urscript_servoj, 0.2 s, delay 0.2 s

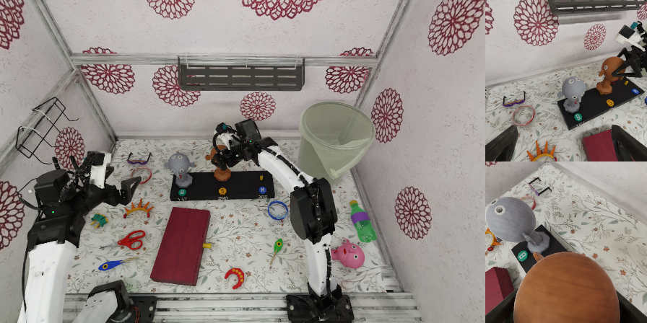R joints 26 121 107 -33 -24 -9, 473 9 190, 39 64 -66, 76 -63 -17, 83. L joints 15 50 52 -26 35 14, 298 284 306, 87 -37 -33, -39 -92 0, 94. Camera -134 -58 887, 64 -1 -77, -1 -100 1
servoj([0.4549, 2.1054, 1.8607, -0.5766, -0.4269, -0.1493]) # right
rq_move(31) # right
servoj([0.2591, 0.8744, 0.9039, -0.4578, 0.6079, 0.2447]) # left
rq_move(2) # left

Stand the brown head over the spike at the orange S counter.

servoj([0.4607, 2.1107, 1.7906, -0.5011, -0.4199, -0.1598]) # right
rq_move(63) # right
rq_move(0) # left
